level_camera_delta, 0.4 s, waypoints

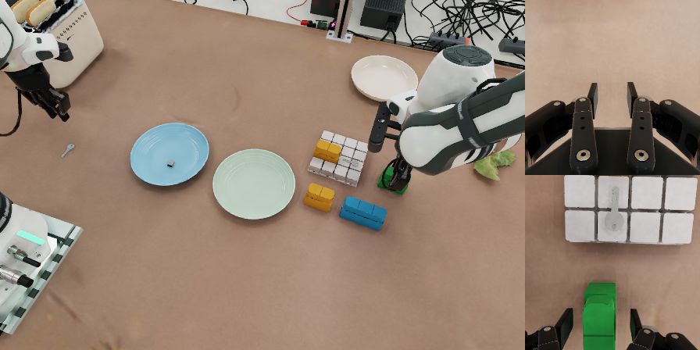R 322 683 440, 1 100 0, 38 -1 93, 62. L -537 661 620, 0 100 0, 94 0 -34, 35. Camera 719, 0 84 55, 100 0 0

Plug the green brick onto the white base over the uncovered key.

R500500499500500500458 L500500500500500500499
